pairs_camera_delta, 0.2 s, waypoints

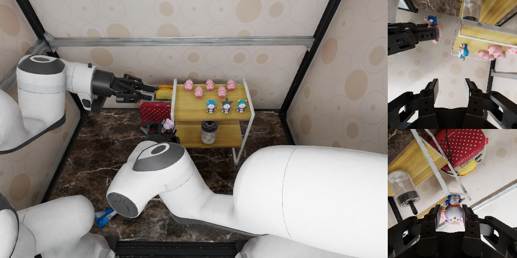R -86 -4 693, 15 -46 87, -80 -58 -16, 33. L -139 -113 659, 96 16 23, -8 -64 76, 41. Camera 892, 0 -64 -77

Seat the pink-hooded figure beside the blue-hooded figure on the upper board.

R: position x=+42 y=-45 z=-3 rotation rx=+2.9 ry=+7.1 rz=-12.5 grip=-33 | L: position x=+0 y=+0 z=+0
